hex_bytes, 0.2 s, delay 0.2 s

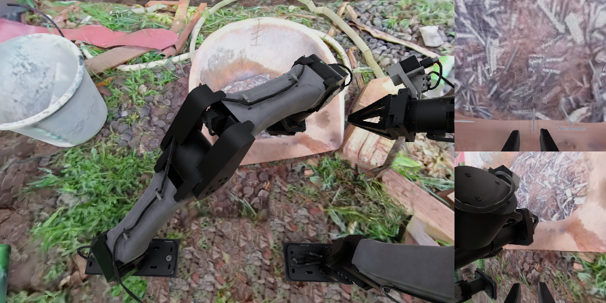R 264 391 222, -64 69 34, 72 69 -2, 17. L 124 544 276, -16 98 15, 99 15 6, 20. Camera 598, -1 93 36, 100 1 0

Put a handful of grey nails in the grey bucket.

800800800800800800D0880180080680A7FC801C6E
